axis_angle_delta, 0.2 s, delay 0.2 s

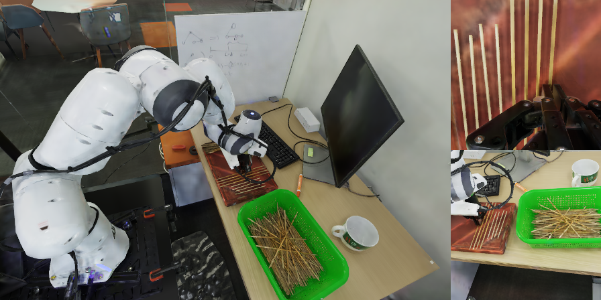R 562 229 45, -1 1 -100, -6 100 1, 9. Camera 249 -327 875, 25 62 -74, 95 -31 6

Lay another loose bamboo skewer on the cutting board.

position: 1.4 -4.0 7.3; rotation: -0.06 -0.01 1.00 6.5; gripper: 2.5
